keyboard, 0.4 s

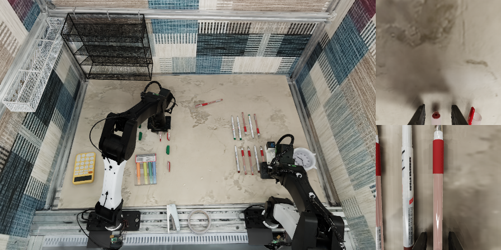R 349 963 344, -1 93 38, 100 0 1, 24. L -119 964 530, 0 100 -2, 100 0 1, 28. Camera 980, 1 86 51, 100 -1 0

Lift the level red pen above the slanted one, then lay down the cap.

R> a1 r99 w1 L> d2 r53 w1 i1
